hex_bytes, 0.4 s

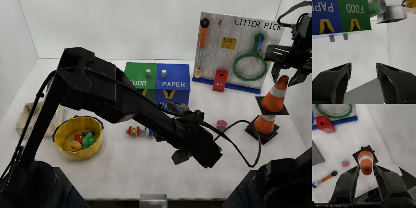R 380 456 564, 12 96 24, 88 1 -48, 32. L 15 494 492, -48 16 86, -87 -15 -46, 43. Camera 697, 0 70 72, 100 0 0

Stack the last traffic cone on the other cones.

7A77F996380080080099B80080080080080080057D
